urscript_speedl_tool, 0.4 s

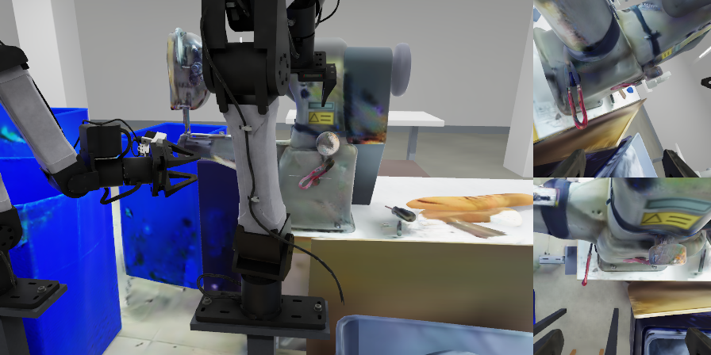R 66 74 786, 6 88 47, 99 -2 -10, 92. L -161 220 799, 91 4 41, 23 -88 -42, 59. Camera 391, 0 29 96, 100 0 0

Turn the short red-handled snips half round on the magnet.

speedl(in_tool([0.000, 0.000, 0.000, 0.00, 0.00, 0.00]), a=5) # right
rq_move(0) # right
speedl(in_tool([-0.154, 0.040, 0.201, 0.21, 0.79, -0.70]), a=5) # left
rq_move(89) # left
